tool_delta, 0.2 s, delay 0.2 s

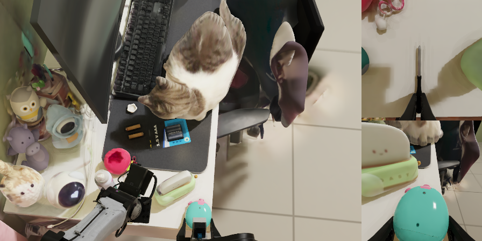R 47 1206 280, 1 30 95, 100 0 -1, 68. L -125 1205 316, 3 98 21, 99 0 -11, 8. Camera 1219, 0 90 44, 100 0 0

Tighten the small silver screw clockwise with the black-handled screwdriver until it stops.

R500500500500500500494 L495501463500486500497
